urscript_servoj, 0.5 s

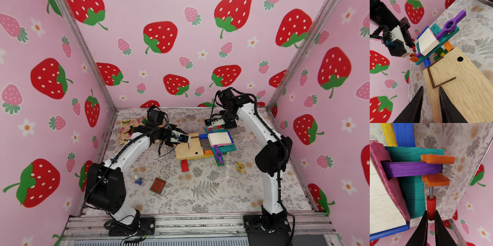R joints 21 123 127 -80 5 -79, 440 -154 189, 26 1 -97, 96 15 25, 14. L joints -19 92 74 -31 44 85, 348 63 220, 22 -81 -55, -78 20 -60, 30. Camera -107 71 893, 63 -1 -78, -2 -100 0
servoj([0.3670, 2.1547, 2.2231, -1.3935, 0.0863, -1.3746]) # right
rq_move(218) # right
servoj([-0.3361, 1.6139, 1.2891, -0.5402, 0.7601, 1.4773]) # left
rq_move(174) # left

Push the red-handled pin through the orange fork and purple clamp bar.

servoj([0.3920, 2.1758, 2.2428, -1.3866, 0.0573, -1.3585]) # right
rq_move(255) # right
rq_move(175) # left
